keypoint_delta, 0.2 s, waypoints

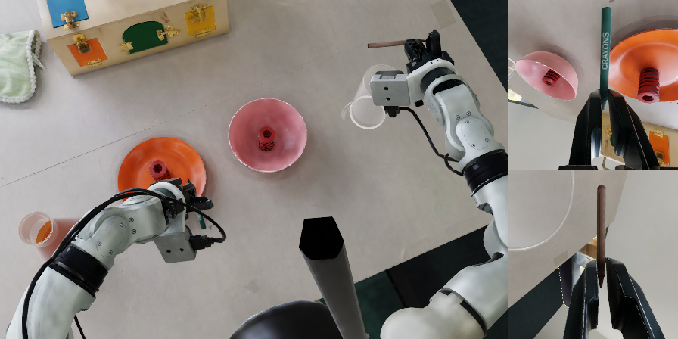R 249 763 440, -13 51 85, -29 -84 46, 7. L -101 819 218, 25 87 43, -95 31 -7, 7. Camera 925, 0 96 30, 100 0 0

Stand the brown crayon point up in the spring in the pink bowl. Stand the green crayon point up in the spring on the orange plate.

R467495489464472511455485494 L486494494513470543501474538
